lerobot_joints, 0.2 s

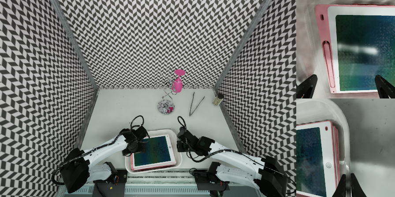R joints 51 63 35 -37 4 46, 164 -123 74, 31 27 -91, 11 -96 -25, 8. L joints -48 72 45 -60 1 -56, 130 158 73, 0 -4 -100, 14 -99 4, 92. Camera -108 69 910, 63 1 -78, 0 -100 -1
{"right_j1.pos": 50.8, "right_j2.pos": 63.3, "right_j3.pos": 35.3, "right_j4.pos": -37.5, "right_j5.pos": 3.8, "right_j6.pos": 45.8, "right_grip.pos": 8, "left_j1.pos": -47.6, "left_j2.pos": 72.3, "left_j3.pos": 45.4, "left_j4.pos": -60.2, "left_j5.pos": 0.6, "left_j6.pos": -55.8, "left_grip.pos": 100}

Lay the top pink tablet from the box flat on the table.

{"right_j1.pos": 50.3, "right_j2.pos": 63.6, "right_j3.pos": 34.1, "right_j4.pos": -38.7, "right_j5.pos": 7.1, "right_j6.pos": 48.8, "right_grip.pos": 0, "left_j1.pos": -46.8, "left_j2.pos": 73.8, "left_j3.pos": 44.0, "left_j4.pos": -56.7, "left_j5.pos": 0.9, "left_j6.pos": -54.3, "left_grip.pos": 100}
